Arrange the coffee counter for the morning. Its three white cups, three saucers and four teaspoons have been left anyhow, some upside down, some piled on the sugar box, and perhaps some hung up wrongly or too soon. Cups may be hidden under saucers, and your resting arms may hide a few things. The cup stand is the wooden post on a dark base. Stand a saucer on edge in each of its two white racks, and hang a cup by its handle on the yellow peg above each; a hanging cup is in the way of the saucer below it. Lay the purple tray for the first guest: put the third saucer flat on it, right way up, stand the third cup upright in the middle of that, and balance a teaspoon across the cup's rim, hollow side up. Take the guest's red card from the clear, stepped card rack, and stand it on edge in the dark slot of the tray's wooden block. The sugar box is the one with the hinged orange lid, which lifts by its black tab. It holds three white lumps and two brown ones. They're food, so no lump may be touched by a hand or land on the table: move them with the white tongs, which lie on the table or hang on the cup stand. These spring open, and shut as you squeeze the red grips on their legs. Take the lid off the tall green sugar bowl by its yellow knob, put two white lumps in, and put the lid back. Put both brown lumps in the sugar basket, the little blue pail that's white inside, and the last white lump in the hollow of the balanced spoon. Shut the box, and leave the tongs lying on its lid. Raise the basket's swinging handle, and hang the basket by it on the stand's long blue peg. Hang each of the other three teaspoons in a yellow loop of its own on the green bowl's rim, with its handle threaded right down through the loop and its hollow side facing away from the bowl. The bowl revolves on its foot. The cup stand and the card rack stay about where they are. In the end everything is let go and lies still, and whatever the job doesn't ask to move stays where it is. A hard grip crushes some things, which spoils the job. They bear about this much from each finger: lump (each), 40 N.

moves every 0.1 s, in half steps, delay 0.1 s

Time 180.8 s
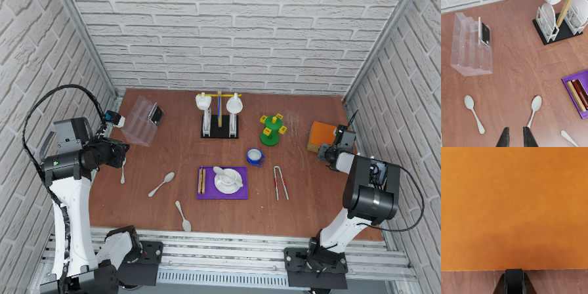C557 R612721388522578559594499466014 L428663358525571566594500465014

R502412508
R505400515510500497500
R507396521510500497500
R510400530511500496500
R512400538511500496500
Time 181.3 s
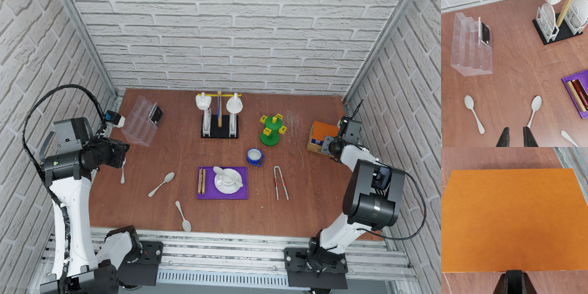C557 R613712390522579558594499466014 L428663358525571566594500465014

R516402549515500495500
R518406555515498495500
R519424559514498498500
R518446555506498500500
R518462555504498501500
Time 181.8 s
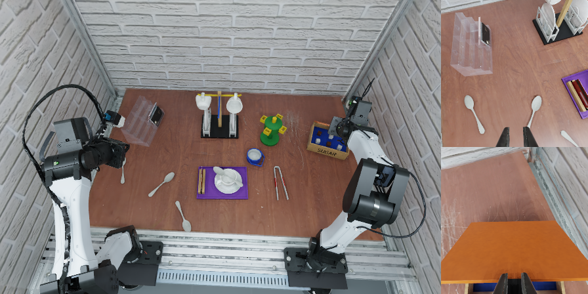C557 R617693402525572565594499466014 L428663358525571566594500465014

R518468557
R519478559502498499500
R520484561502498499500
R520492561502498499500
R520498563502498499500
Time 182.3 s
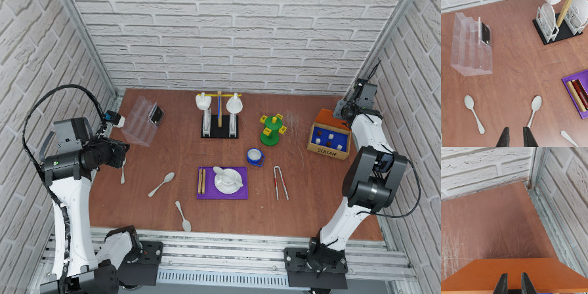C557 R622686416526568569594499466014 L428663358525571566594500465014

R519506559
R515510554500500500500
R509512533
R505514522
R506516519
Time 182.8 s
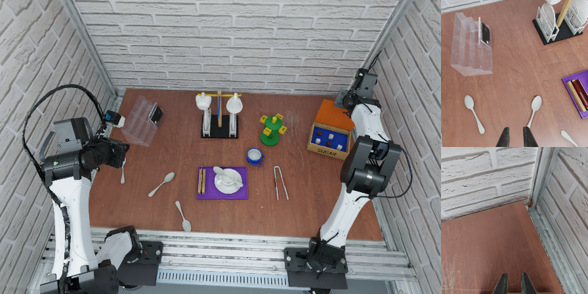C557 R626685428527565571594499466014 L428663358525571566594500465014

R504516513
R504516513498500501500
R504516511
R505518515
R504516511
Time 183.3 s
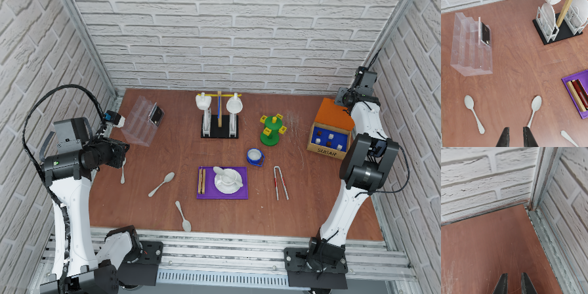C557 R628686432527565571594499465014 L428663358525571566594500465014

R503516510
R503518510
R504518513
R502518512497498503500
R499516504
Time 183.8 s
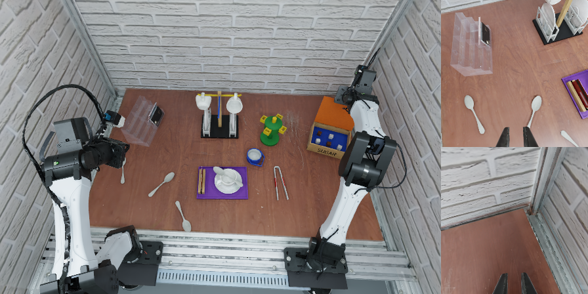C557 R629687435527564572594499465014 L428663358525571566594500465014

R497514499
R495514497
R495514497
R495514497
R495514497
R495514497
R495514497
R494512496496498501516
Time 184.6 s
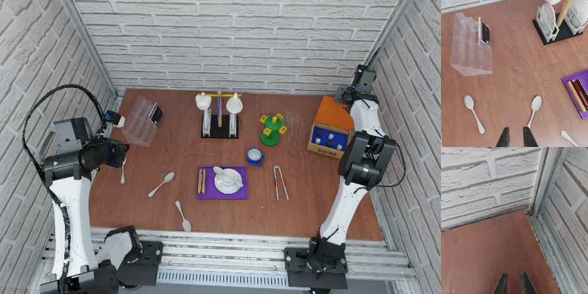C557 R629687436527564572594499466014 L428663358525571566594500465014

R494512496496500501516
R499508496498500501509
R505500496
R506498498
R504498499
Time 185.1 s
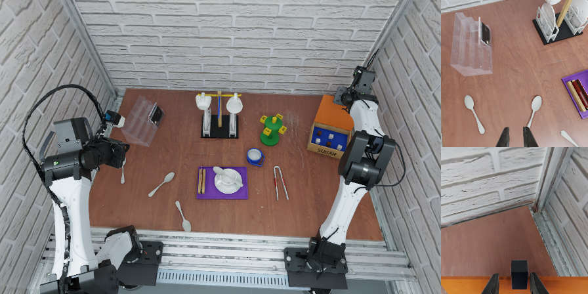C557 R628689436524566571595501468029 L428663358525571566594500465014

hold
R504496499
R504492501
R503490501
R503488501
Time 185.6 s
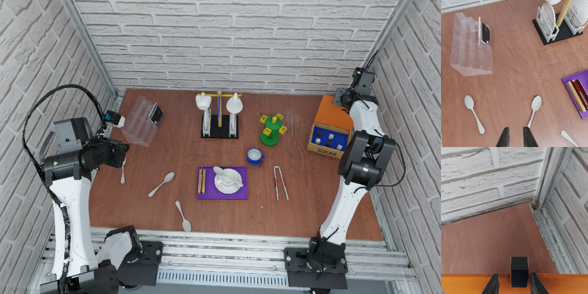C557 R628691436524566571595501468029 L428663358525571566594500465014

R503488501
R504486501
R503486501
R500488500
R500488500
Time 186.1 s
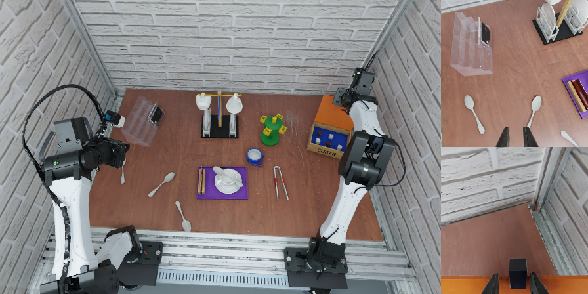C557 R628691436525566571594500467029 L428663358525571566594500465014

R500488500
R500490500
R500490500
R498484492
R494476483
R489468472
R486462464
R483456453500500500500
R480456443496500501500
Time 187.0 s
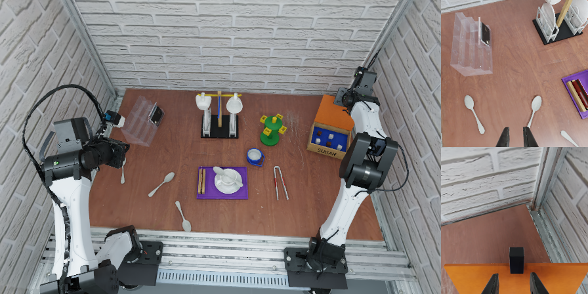C557 R627686432525565572594500467029 L428663358525571566594500465014

R458472446491488499500
R438492451485476499500
R409520454478462497500
R380538459472450498500
R351550455466438500508
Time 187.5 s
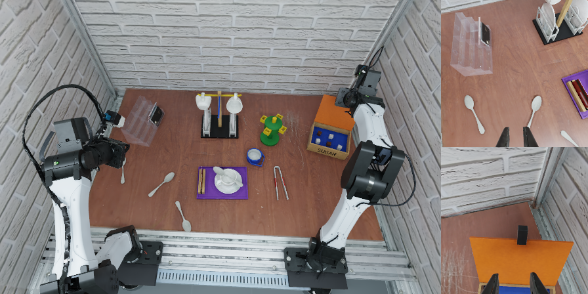C557 R620678424522565572597496475029 L428663358525571566594500465014

R337548452465430501508
R333548445464426499505
R334548440464426499500
R334548436462426500500
R336550433462428500500
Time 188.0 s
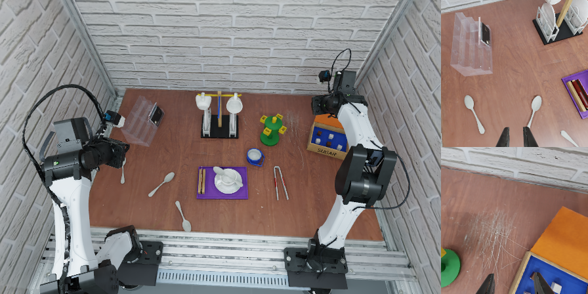C557 R591683419496576564598491516036 L428663358525571566594500465014

R344542439464432499500
R353532449468436500500
R382526467475448502500
R408538475476462504500
R445548478476476504500
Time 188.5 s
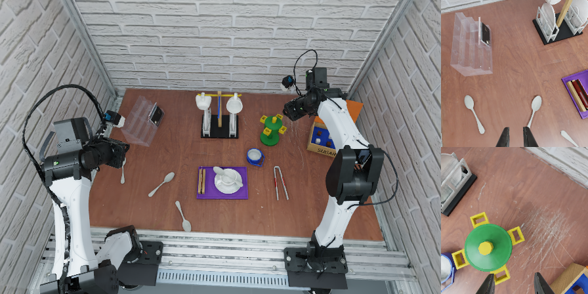C557 R564684414477583551585491552036 L428663358525571566594500465014

R469544481478486503500
R482536483480492504500
R485530486483494506500
R486530488485494505500
R486532488485494505500
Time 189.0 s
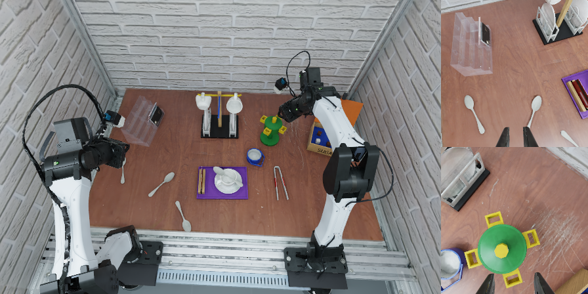C557 R560686413475585546582493557036 L428663358525571566594500465014

R486530490487494504500
R489520491490496503500
R492506494494498502500
R495496497
R498496501
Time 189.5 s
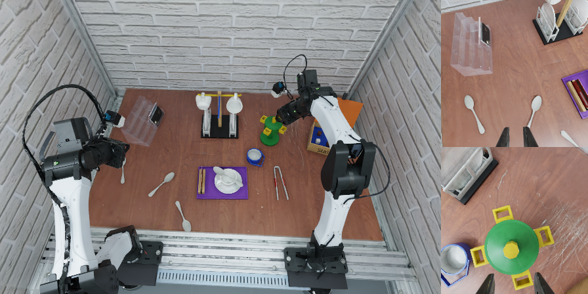C557 R558690411472588540580498559036 L428663358525571566594500465014

hold
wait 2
R494516506
R487528513
R487530513
R490534516
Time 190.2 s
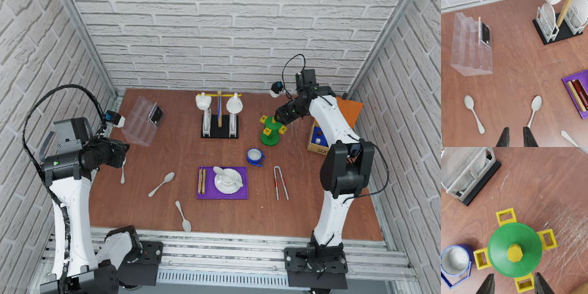C557 R556691412472588539580499560036 L428664358525571566594500465014

R495532516
R499530515
R499532515
R500532513
R500530513
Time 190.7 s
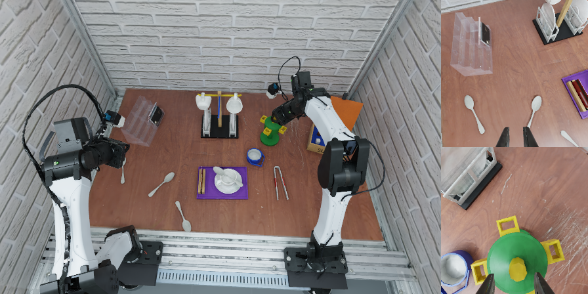C557 R554694414471587539579499561036 L428664358525571566594500465014

R501526508
R501526508
R501526510
R503526510
R504524507
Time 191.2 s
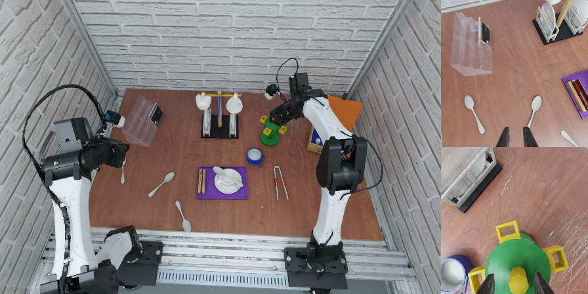C557 R553697415471587539579499561036 L428664358525571566594500465014

R506518504
R505516503
R505516503
R507516502
R507512502
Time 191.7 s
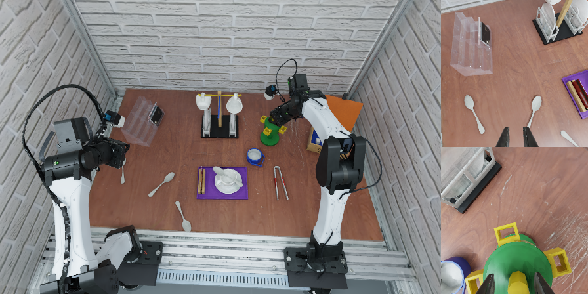C557 R553698416471587539579499561036 L428664358525571566594500465014

R505506503
R503502503
R503502501500500500494
R502502499500498500494
R500502500500498500488
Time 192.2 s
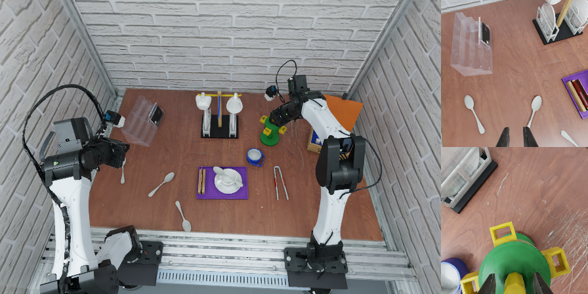C557 R554699416472587540580498559033 L428664358525571566594500465014

R500502500500498500488
R500502500500498500488
R500500500500498500488
R500500500500498500490
R500500500500498500490
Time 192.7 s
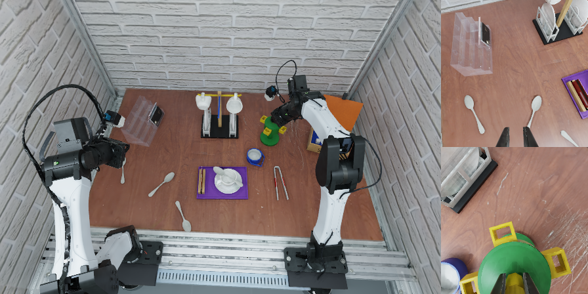C557 R554699416472587540580498559017 L428664358525571566594500465014

R500500500500500500494
R500498500500500500494
R500498500501500502494
R500500500501500502504
R500500500
hold
R499488498
R499476498
R498452494498500501500
R498430492
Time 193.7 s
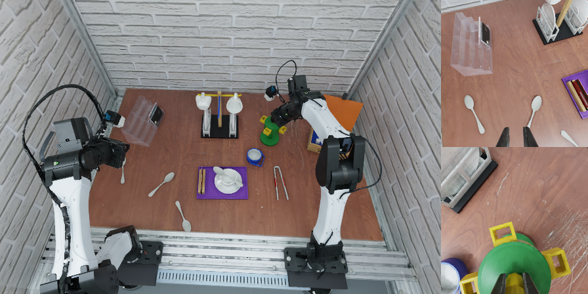C557 R554699416472588540580498560017 L428664358525571566594500465014

R506426500500504500500
R515440501501508502500
R544474513498520501500
R571498525498532501500
R604508542499544503500
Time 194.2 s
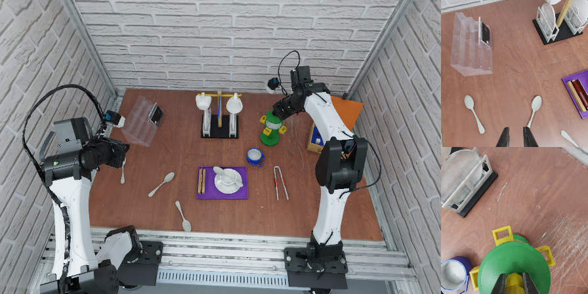C557 R554690417472587541581498559017 L428664358525571566594500465014

R624506553503552501500
R611502557508546499500
R590498557512540498500
R568510556516530499500
R558522557518528498500
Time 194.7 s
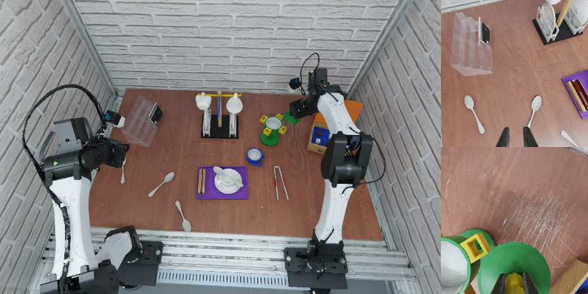C557 R575698423483588543594501535017 L428664358525571566594500465014

R554558550516524499500
R555592539512522498500
R542602520503518497500
R530588509499514498500
R518536511503510497500
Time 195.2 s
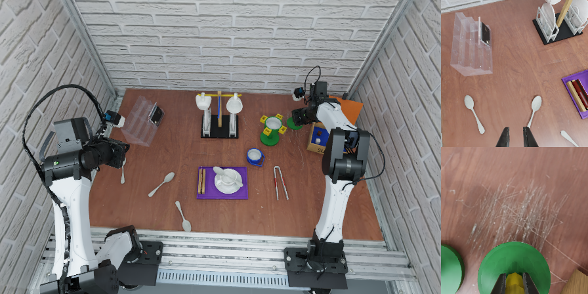C557 R583717426487588545597501526017 L428664358525571566594500465014

R516498516508508498500
R515480520510508497500
R514480517508508498500
R514482512506508498500
R514482512506506498500
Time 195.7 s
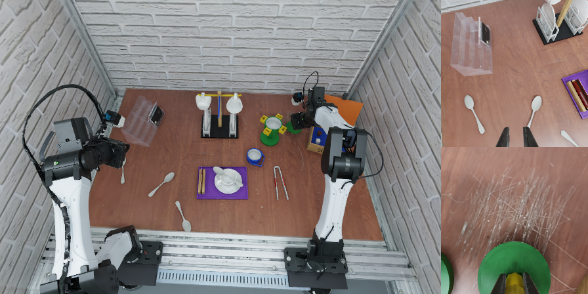C557 R583721426488588545597501525017 L428664358525571566594500465014

R512484511506506498500
R509484510506504498500
R507484508
R502486508
R502486506
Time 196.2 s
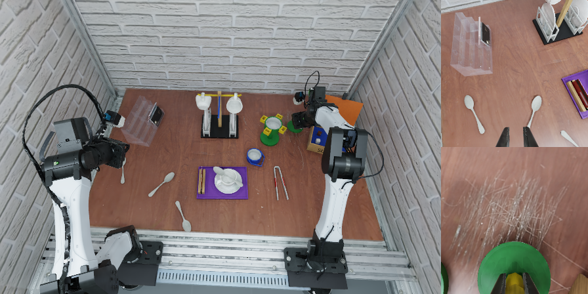C557 R585721427490588546597499522017 L428664358525571566594500465014

R499486504
R499490504
R499492503
R499492503
R500492500
R500494500
R500494500
R500494500
R500494500
R500494500
R500494500
R500494500
R498494501
R498494501
R498494501
R498506501
R498516501
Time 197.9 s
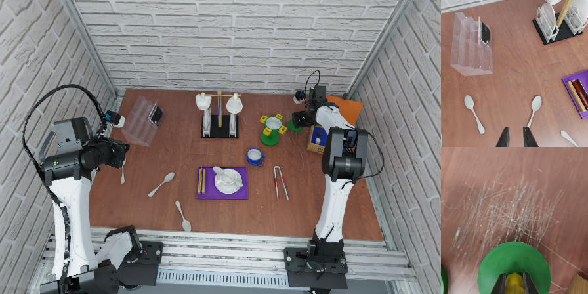C557 R585719428490587547598499522017 L428664358525571566594500465014

R498524501
R499530498
R498538492
R499546490
R498550486494500500500
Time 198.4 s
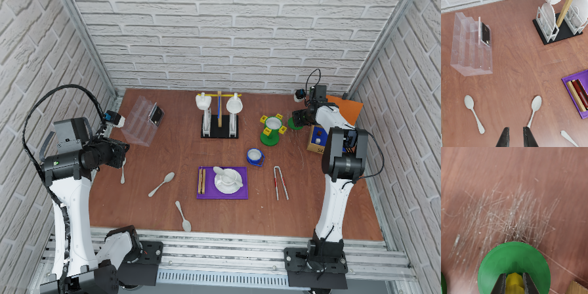C557 R585719429490586551598498522017 L428664358525571566594500465014

R498552486492500501500
R498556486492500501500
R498552486492500501500
R498552486492500501500
R497550484490500501500
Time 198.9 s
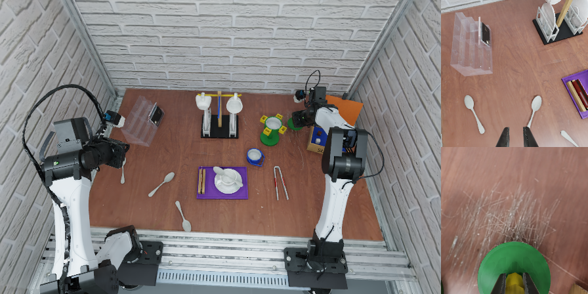C557 R585720430491585552598498522017 L428664358525571566594500465014

R497550484490500501500
R496550482490500501500
R498550482490500501500
R497546484490500501500
R499534490492500501500
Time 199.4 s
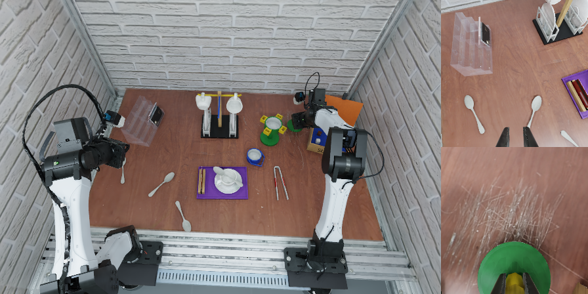C557 R585722429490586551598498522017 L428664358525571566594500465014

R499526496494500500518
R499522496496500499518
R499512496496500499513
R499504498
hold
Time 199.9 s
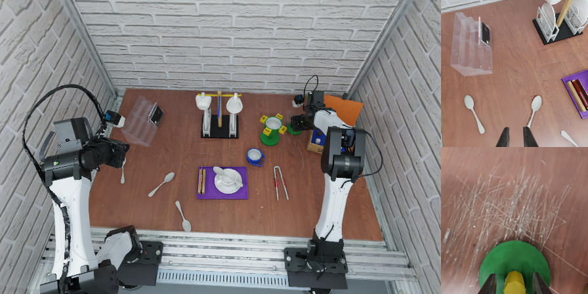C557 R585725428490587549598499522034 L428664358525571566594500465014

hold
hold
hold
hold
hold
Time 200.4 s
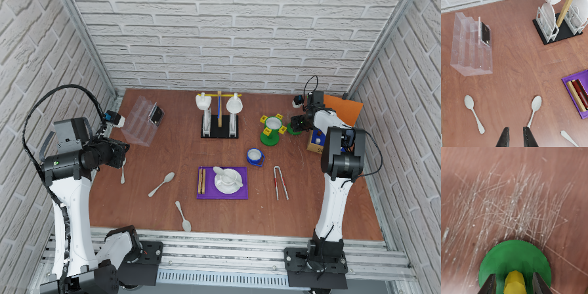C557 R585726428490587548598499522034 L428664358525571566594500465014

hold
R501496502
R499496504
hold
hold
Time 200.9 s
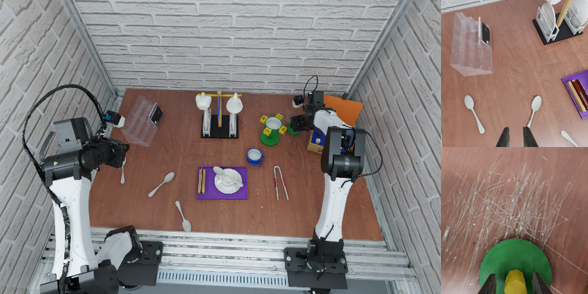C557 R585726428490587547598499522034 L428664358525571566594500465014

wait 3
R502492493
R503482489
R503470478
R503458470
R505438456498500501500
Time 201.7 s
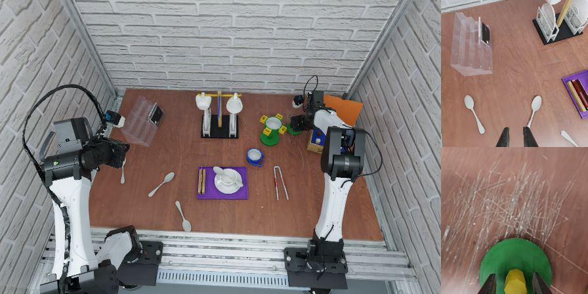C557 R585726427490588546598499522034 L428664358525571566594500465014

R508418447
R504420427493504498500
R495438407486508496500
R483462382475510495500
R474478366470512497500
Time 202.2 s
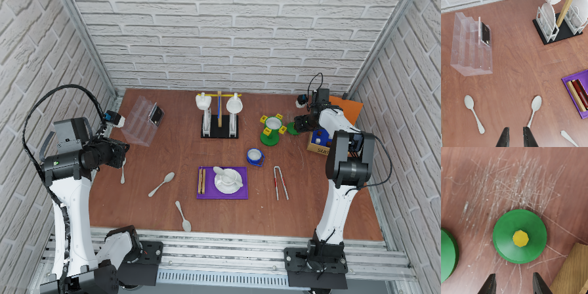C557 R585717419491589544598500521034 L428664358525571566594500465014

R460484349465512496521
R452482339463512495521
R450482338461514496512
R450488339458516495500
R447502349455518496500
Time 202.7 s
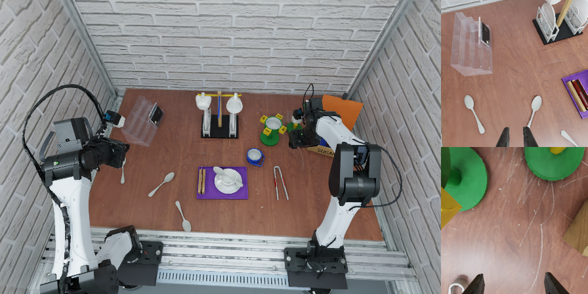C557 R578714394495597525599501516054 L428664358525571566594500465014

R442516353448518496500
R439526364446518494500
R437532369445518492500
R448534391451512493500
R460538410458508493500
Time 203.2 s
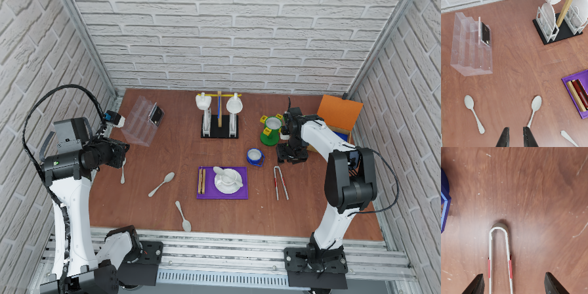C557 R563716371498600498600502509055 L428664358525571566594500465014

R482530432468506493500
R494516449478506497500
R502508460484504497500
R503506463487502498500
R504506465487502498500
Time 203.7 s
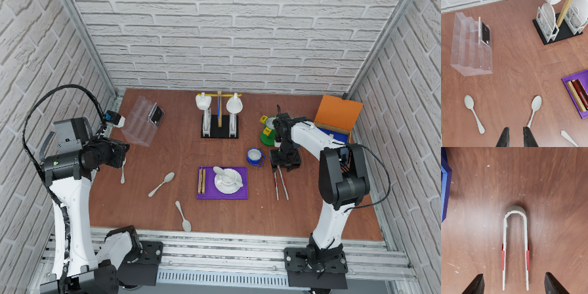C557 R559719366500599488600500506055 L428664358525571566594500465014

R504506465487502498500
R502506468489500499500
R501504477491500499500
R498500488
R497496499
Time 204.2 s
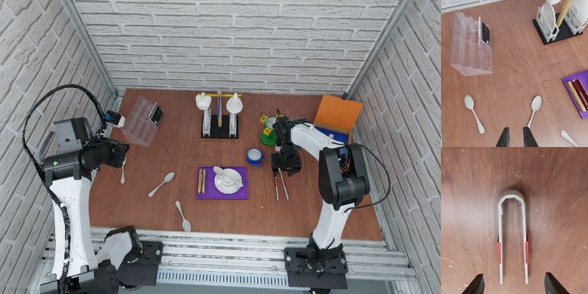C557 R560720362502598483600499506055 L428664358525571566594500465014

hold
R499498503
R499498504
R499498504
R499498504
R499498504
R499498504
R499498504
R499498504
R498514501
R497528497
R497530497
R499536492
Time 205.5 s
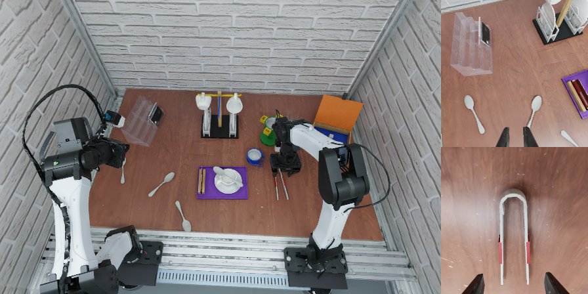C557 R560721361502598483600499506055 L428664358525571566594500465014

R501536496
R501536496
R501534496
R501534496
R501536491
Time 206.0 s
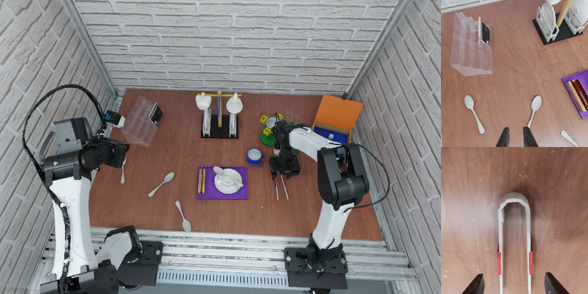C557 R560725361501599484600499506055 L428664358525571566594500465014

R501536491
R501536491
R500532494
R500526494
R500522494
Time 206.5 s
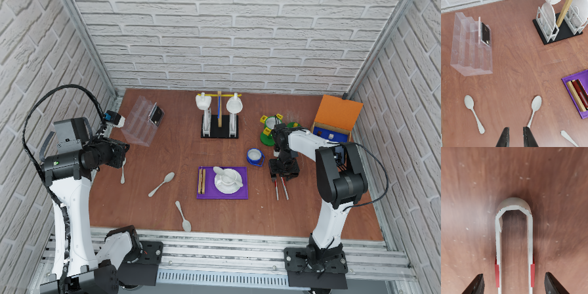C557 R560728361501599484600499506055 L428664358525571566594500465014

R501518491
R501518491
R503518489
R501516491
R501510496
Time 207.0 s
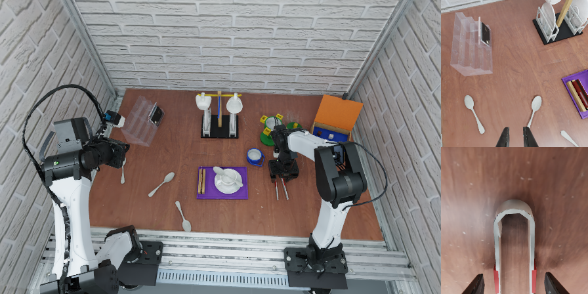C557 R560730360502599483600499506055 L428664358525571566594500465014

hold
R500500500502500499495
R500500500500500500495
R501500497500500500492
R500498500501500502492
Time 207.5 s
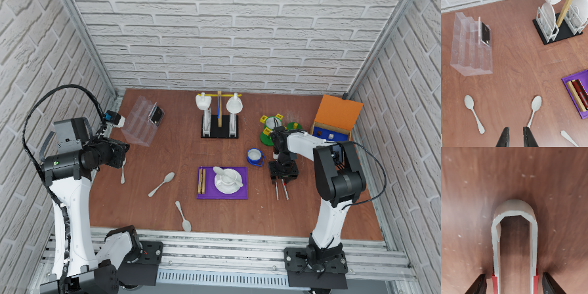C557 R560731360502598483600499506050 L428664358525571566594500465014

R500498500500500500492
R500498500500500500492
R501498502500500500492
R501498502500500500492
R501498502500500500492
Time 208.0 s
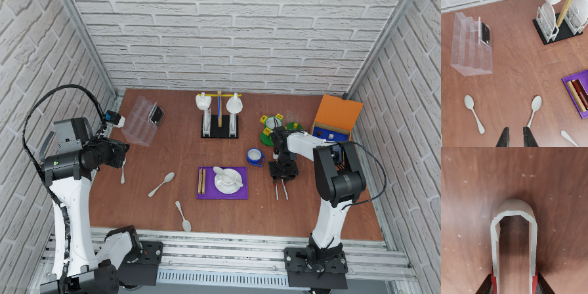C557 R560731360502598483600499506036 L428664358525571566594500465014

R501498502500500500492
R501498502500500500492
R501498502500500500492
R501498502500500500492
R500498500500500500492
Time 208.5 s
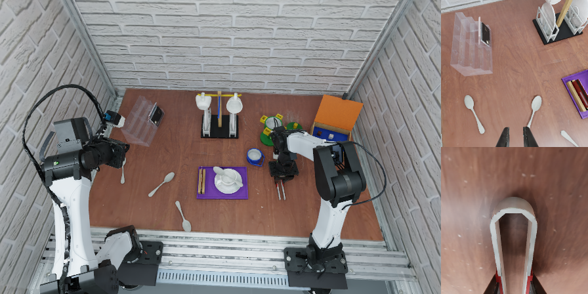C557 R560731360502598483600499506025 L428664358525571566594500465014

R501498502500500500492
R500498500500500500492
R501498502500500500492
R501498502500500500495
R501498502500500500495
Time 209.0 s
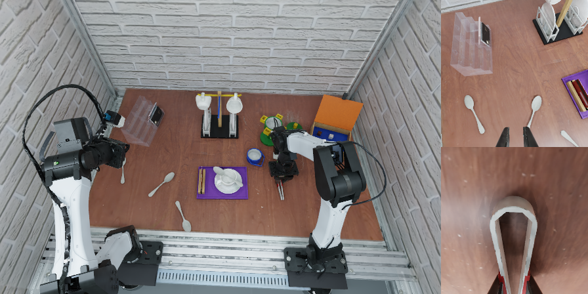C557 R560731360502598483600499506021 L428664358525571566594500465014

R501498502500500500506
hold
hold
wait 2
R500488500
R500476500
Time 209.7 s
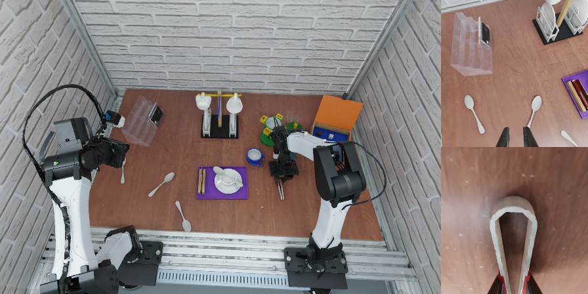C557 R560731360502598483600499506021 L428664358525571566594500465014

R500454494
R501434489498500501500
R499422492501530502500
R496416499503560503500
R496438501503592503500
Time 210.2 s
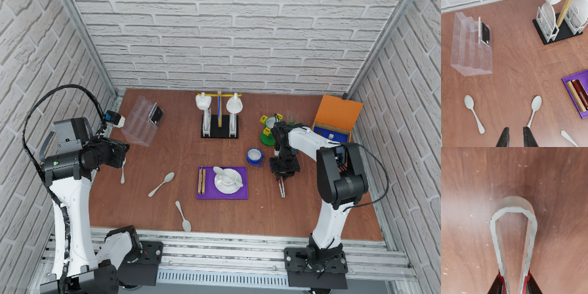C557 R559723360501598481600499501021 L428664358525571566594500465014

R499460503501612504500
R503478503499622504500
R502484506501626504500
R502488506501626504500
R502492506504626505500
